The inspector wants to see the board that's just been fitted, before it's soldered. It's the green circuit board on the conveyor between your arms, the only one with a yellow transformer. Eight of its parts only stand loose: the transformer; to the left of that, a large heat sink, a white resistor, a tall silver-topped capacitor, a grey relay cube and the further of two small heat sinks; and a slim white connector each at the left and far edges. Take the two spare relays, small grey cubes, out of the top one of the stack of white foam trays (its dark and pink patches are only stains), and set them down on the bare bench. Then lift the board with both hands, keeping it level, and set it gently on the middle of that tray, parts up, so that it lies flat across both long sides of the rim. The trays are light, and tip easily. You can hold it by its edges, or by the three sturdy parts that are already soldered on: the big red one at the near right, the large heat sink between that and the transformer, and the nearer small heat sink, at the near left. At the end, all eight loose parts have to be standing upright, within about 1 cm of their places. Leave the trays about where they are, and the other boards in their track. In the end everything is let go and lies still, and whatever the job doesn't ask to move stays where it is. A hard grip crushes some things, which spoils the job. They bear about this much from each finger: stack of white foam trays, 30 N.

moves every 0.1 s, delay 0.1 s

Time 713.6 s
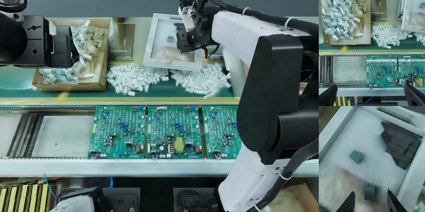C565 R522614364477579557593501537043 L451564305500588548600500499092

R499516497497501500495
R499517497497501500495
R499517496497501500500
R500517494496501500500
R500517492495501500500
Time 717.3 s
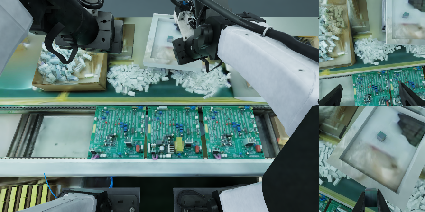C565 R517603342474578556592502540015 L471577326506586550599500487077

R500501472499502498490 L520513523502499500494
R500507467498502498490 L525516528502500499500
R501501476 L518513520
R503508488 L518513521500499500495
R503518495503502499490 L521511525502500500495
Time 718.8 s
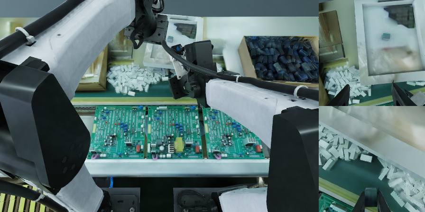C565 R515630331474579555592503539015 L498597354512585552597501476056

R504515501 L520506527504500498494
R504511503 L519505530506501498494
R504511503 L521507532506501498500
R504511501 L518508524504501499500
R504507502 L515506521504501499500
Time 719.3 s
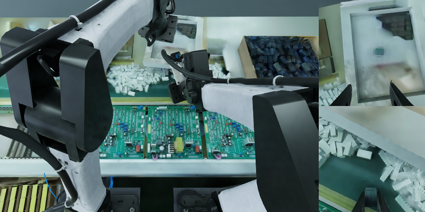C565 R515636330474580554592503539015 L505605363514584552597501474051

R504505502 L513502520505501499500
R504504502 L511499520505501498500
R504504502 L510499517504501499500
R504503502 L510498515504502499500
R504503502 L509497514505502499500
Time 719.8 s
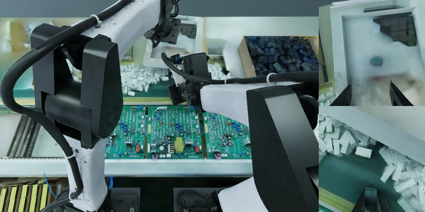C565 R515637330474580554592503539015 L507610367514584553596501473051

R504502502 L508494512504501499500
R504501502 L508495511504501499495
R504500502 L508497511503501499495
R504500503 L509499512503502499500
R503500502 L508497512504502499500
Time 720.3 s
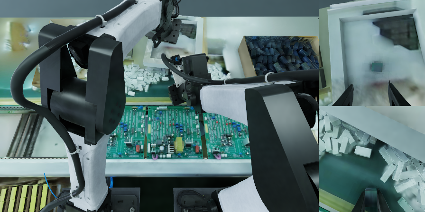C565 R515638331475580555592503539015 L507612369514583554596501473046

R503500501 L508494510504502499500
R502500501 L507491508504501499500
L506492507503501499500
L507492507503501499500
L507492507503501499500
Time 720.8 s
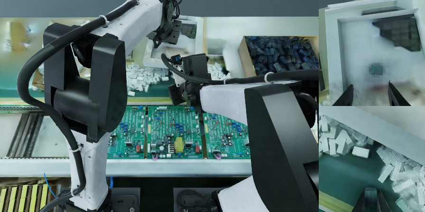C565 R516638331476580555592502538015 L508612370515583555596501472046

L506493506503501499500
L503496504
L501499502
hold
hold
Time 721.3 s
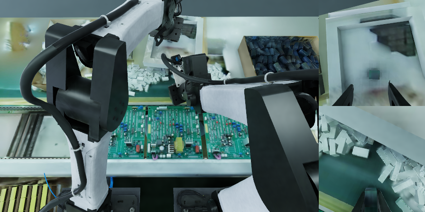C565 R516638331476580555592502538015 L509611372516581557596501471046

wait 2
L501501501
L502503502500501500500
L505509505500503500500
L506512506499504500500
L506512504499504500500
L504511502
L502508502
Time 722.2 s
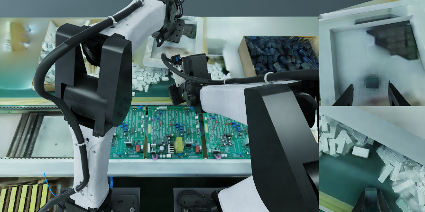C565 R516638331476580555592502538015 L511614374517581556595502468046

L501509501
L501512500
L500512499
L500512498498500500495
L500512498498500500495
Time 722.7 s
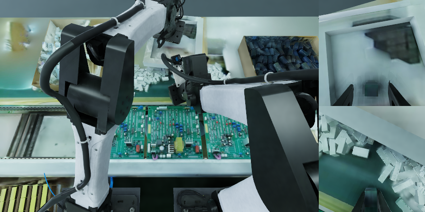C565 R516638331476580555592502538015 L512616376518580557595502468044

L500511497
L499510496
L499508496
L499507496
L499507496
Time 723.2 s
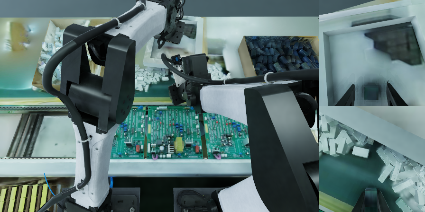C565 R516638331476580555592502538015 L512617376519580557595501467041

L499507496
L499507496
L499507496
L498507496
L498507496
L499505498
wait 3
R500500500500500500519 L499500500500500500460
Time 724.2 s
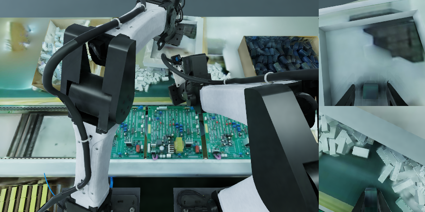C565 R516638331476580555592502538015 L512619375518581556595501467041

R500500500500500500519 L500500500500500500460
R500500500500500500515 L500500500500500500482
L499500500500500500482
L500500500500500500482
hold
R500495500501500501500 L500495501501500500490
R500490500502500501500 L500490502502500499490
R500476500507500501500 L501476504505500498490
R500462501511500502500 L502461506508500497490
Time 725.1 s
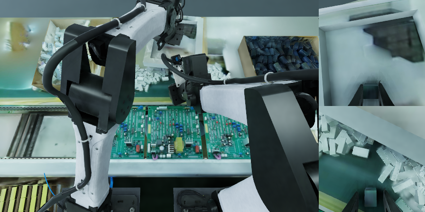C565 R516637331476580555592501538032 L512619375518581556595501467019

R508454487508503502500 L500444498511501496490
R516455472503506501500 L498428491513502495490
R522468463498508500500 L494431477512503496490
R525477465496509500500 L492443469509504497490
R525485465493510499500 L490464462504505499490
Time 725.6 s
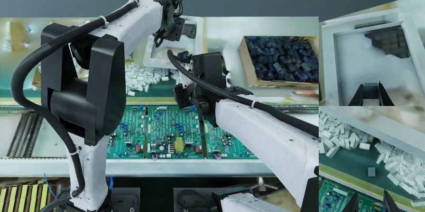C565 R521623320478579558594501534032 L510606369522577561594500466019

R518490476495508499500 L494477473502504500490
R516491476496508499496 L494480473502505500490
R518494469494509499500 L492478468503505500490
R521493462493510499500 L490475461503506500490
R515492475497509500500 L494470474505505499490
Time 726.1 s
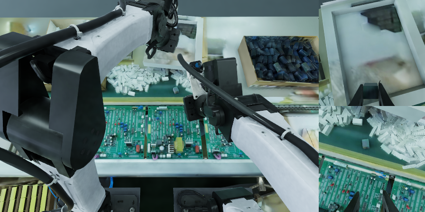C565 R528621306484586549597503526029 L506608355523580555592500461019

R511497474496509499500 L494472475505505499490
R510504466493509499500 L492478469503505499490
R510506458491510498500 L490481461501505500490
R507502472495508499500 L493478473503504500490
R504505473495509499495 L493484474503505500490
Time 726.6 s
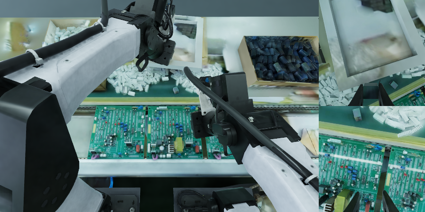C565 R531621293490590542599503516029 L503605343525581553590500457019

R503511467493509499495 L492494470502505500490
R502514460491510498500 L491500465500506500490
R502515468493510498500 L494507477503504499490
R502518476494510498500 L498515489505503499490
R503520480494510498500 L499524493503502499490
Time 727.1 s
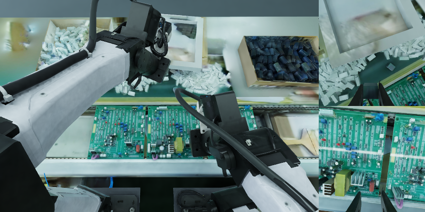C565 R531627280494594532600503509025 L501612333527582551588500453019

R503516484495509499500 L498529495
R502512489497507499500 L499532499
R502508493498506499500 L499533499
R502505495499504499500 L499532498
R502502498501503499500 L500524500
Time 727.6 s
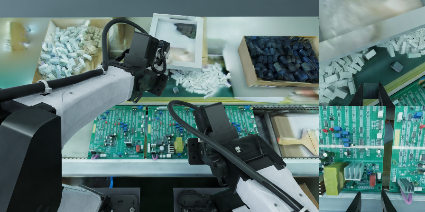C565 R531632275497596527600503502025 L501626331528581551588500452019

R502501499 L500519501
R502500499 L500514501
L500511501
L500508501
L500506501
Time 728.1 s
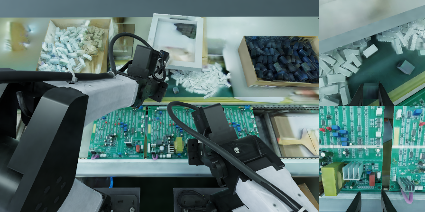C565 R531632275498596527600502501025 L501634332528581551588500452019

L500506501
L500503501
L500504501
L500504501
L500504501
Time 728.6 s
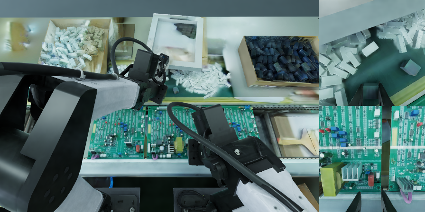C565 R531632275498596528600502500025 L501637332528581551588500452019

hold
hold
hold
hold
L499500499500501501519
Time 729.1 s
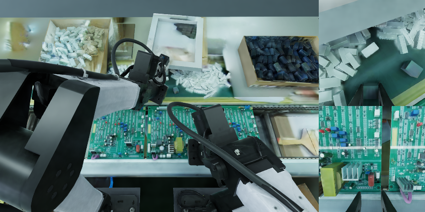C565 R531632275498596528600502500025 L501638332528581552587500451019

L499500499500500500519
L499500499500500500515
hold
L500498501
L500498501
L500493501502500499500
L500489501503500499500
L500475501507500498500
L500460501511500496500
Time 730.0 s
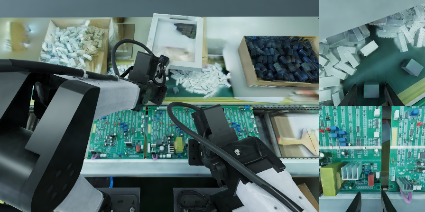C565 R531632275498596528600502500025 L500638331528581551587501451036

L498450488512496496500
L496447473510492496500
L493459463506488498500
L493470462503486498500
L490479464501485499500
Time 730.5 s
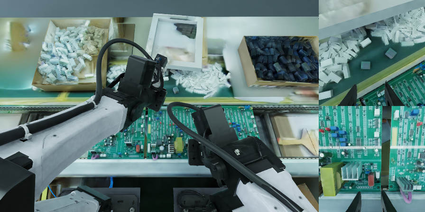C565 R531632275498596528600502500025 L499623318528576559589502455036

L491485477501487499500
L492485478502487499496
L492487472502486499500
L491487463501485499500
L492486477503486498500
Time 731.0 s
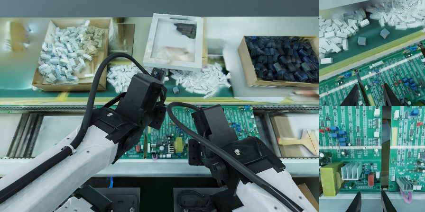C565 R531632275498596528600502500025 L497620303521579558593502464033

L492490478503485498500
L492496472502484499500
L492499464502483499500
L493495479504484497500
L493497481505483497500
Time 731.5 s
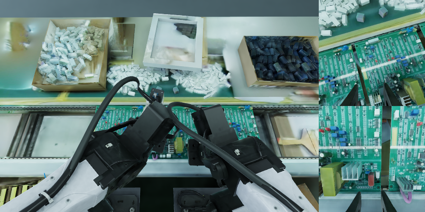C565 R531632275498596528600502500025 L497621289513580558596503474033

L493501477504483498500
L494505473503483498500
L494500483505483496500
L496501490505484495495
L496505494505486496495
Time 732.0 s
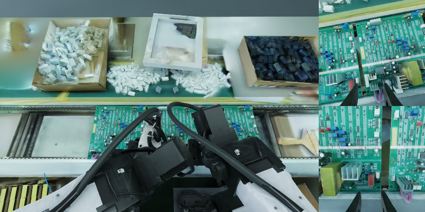C565 R531632275498596528600502500025 L496624278506581558599504485030

L496507494504488497500
L496506496504489498500
L497503497504491498500
L497502498504492499500
L497502499504493499500
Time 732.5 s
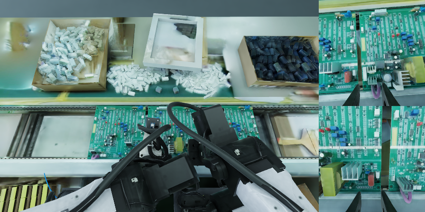C565 R531632275498596528600502500025 L496629275502581558600503493028

L497502500504494499500
L498503500504494499500
L499500501504495499500
L499498503504496498500
L500495504505497498500
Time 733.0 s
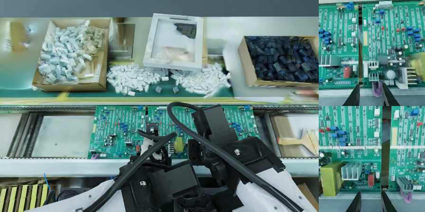C565 R531632275498596528600502500025 L495631273499582557600504497028

L500495504505497498500
L501494504505497498500
L500494504505498498500
L500495504504498499500
L500496503
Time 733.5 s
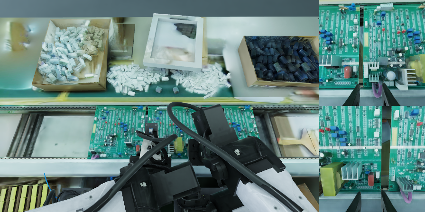C565 R531632275498596528600502500025 L495631274498580560600503499028

L501497502
L501498501
L501499500
L502499500
hold
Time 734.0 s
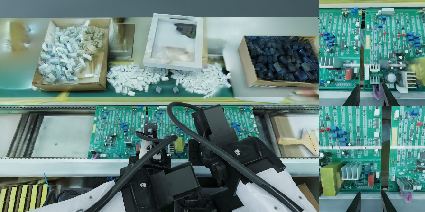C565 R531632275499596528600501500025 L495630274498579561600503500028

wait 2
R500502500 L502500500
R500503500 L503500500
R500507499 L504503500
R500509500 L505506500
R499511501 L503510500
R499510503 L500512500
R499509503 L496512499
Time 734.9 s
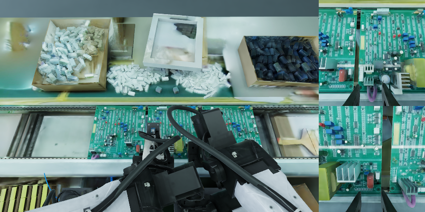C565 R531636275498596529600502500025 L498631275501579562600500500028

R500508503500500500494 L493513499498500503495
R500509503500500500494 L493513500498500503495
R500507504 L494513500498500503500
R500506504 L492512500498501504500
R500504504 L491513500497501505500
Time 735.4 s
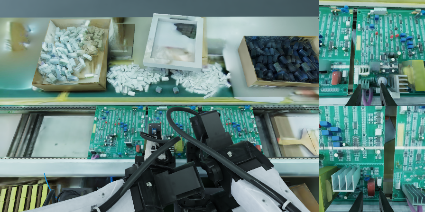C565 R531639275498596529600502500020 L499633276502578563600498500024

R500503503 L490513498497501505500
R500502502 L489513496496501506500
R500501502 L489513495496501506500
R500501503 L489513495496501505500
R500500503 L489513495496501505500
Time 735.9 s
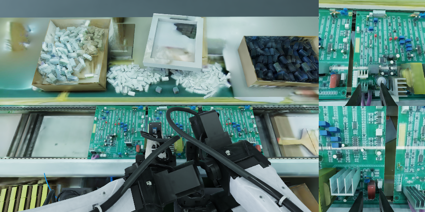C565 R531639276498596529600502501020 L500633277502577564600498499024

L489513495495501505500
L489512495495500505500
L490512494495500505500
L490511494495500504500
L491511494495500504500
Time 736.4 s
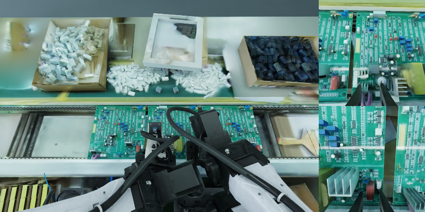C565 R531640276499596528600501501020 L499633277502576565600498499024

L491511494495500504500
L491511494495500504500
L491510494495500503500
L491510494495500504500
L491511494495500504500
L491511494495500504500
L491510494495500503500
L491510494495500503500
L491511494495500504500
L495507496497500502500
L498502497498501500500
L500500496498501498500
L503497495498501496500
L505495493498502495500
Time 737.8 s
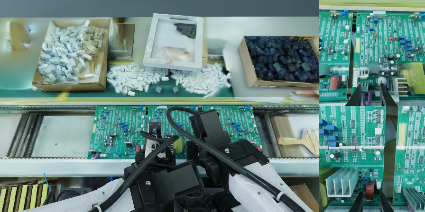C565 R531640276499596528600501501020 L499633277503577564600497499024

L507492493498502494500
L504492494499501495500
L502493495499500497500
L498494493499499501500
L496493492499498503500
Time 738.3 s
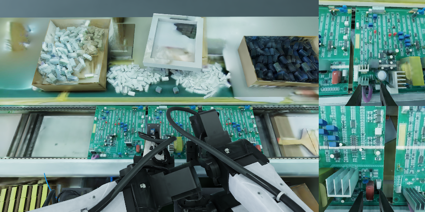C565 R531640276499596528600501501020 L497633274503579561600499497024

L499491493500498502500
L503489496501497500500
L508490500502497497500
L510493504503498496500
L511492505503498495500
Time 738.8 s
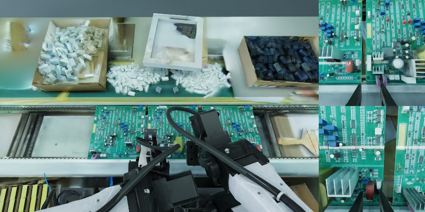C565 R531640276499596528600501501020 L494634271496581558600506498024

L511495505503499496500
L509497506503499496500
L508497505503499497500
L505498504503499498500
L503499504503499499500
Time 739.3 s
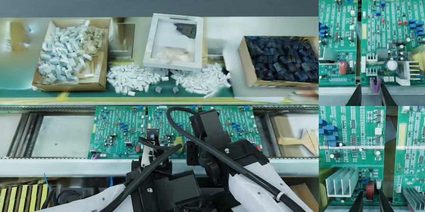C565 R531640276499596528600501501020 L496635271498581559600504498024

L503498504503499498500
L501497503
L502496503
L502496503
L502495504503499499500
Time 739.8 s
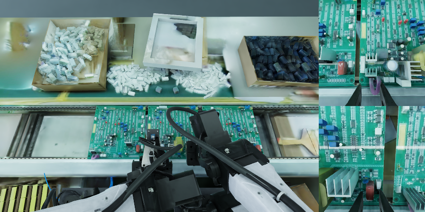C565 R531640276499596528600501501020 L496636271498581559600503498024

L502496503
L502496503
L502497502
L502497501
L503498501
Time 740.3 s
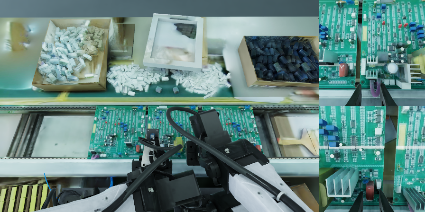C565 R531640276499596528600501501020 L496635272497579561600503500024

L503498500
L503498500
L503498500
L502498500
L503498500
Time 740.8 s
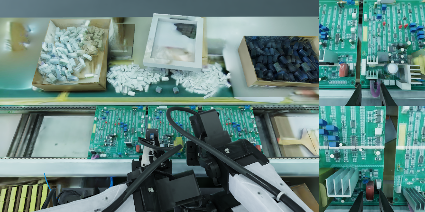C565 R531640276499596528600501501020 L496635272498579561600503500024

L502499500
hold
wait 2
L500502501
L499503503
L499504504
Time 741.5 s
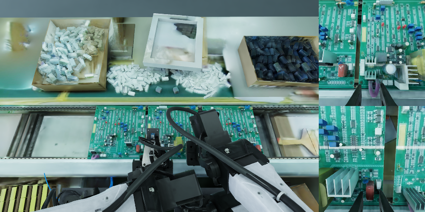C565 R531640276499596528600501501020 L497635272498579561600502500024

L498505504
L495506502
L494506501
L494506500498501502500
L494507499498501502500
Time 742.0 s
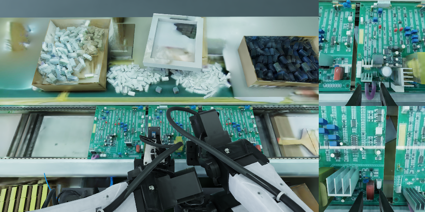C565 R531640276499596528600501501020 L498634274500579562600501500024

L494507499
L494506499
L494506499
L494506499
L494506499
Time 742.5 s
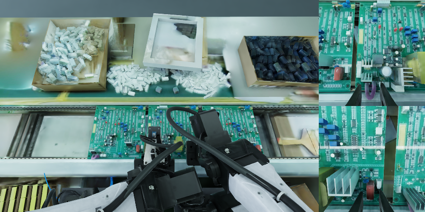C565 R531640276499596528600501501020 L498635274500579562600501499024

L494506499
L494506499
L494506499
L494506499
L490509498498500503500
L487512496498500504500
R500501501 L486513496498500504500
R500500502 L485514496498500504500
L485514499498500504500
L486514502498500504500
L486514505498500505500
L486514507498500505500
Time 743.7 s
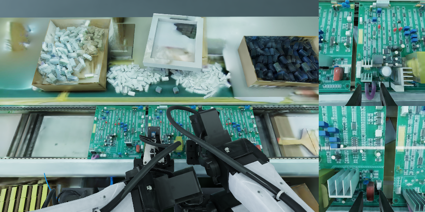C565 R531640276499596528600501500020 L498634274502579561600499498024

L488511508499500504500
L491509509500499504500
L493507509501499503500
L494506510502498503500
L494506510502498503500
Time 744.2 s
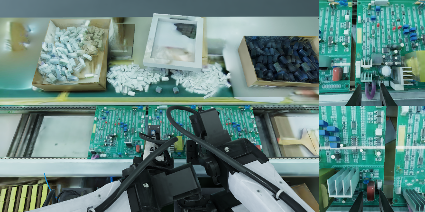C565 R531640276499596528600501500020 L498634273503580559600499497024

L493506510502498503500
L493506510502498503500
L493506510502498503500
L493506510503498503500
L493506510503498503500
L492506510503498503500
L492506510503498503500
L492506509503498503500
L492506510503498503500
L493506510503498503500
L493506510503498503500
L492506510503498503500
L494503503503498503500
L496501497503498503500
L496501497503498503500
L495497494501498501500
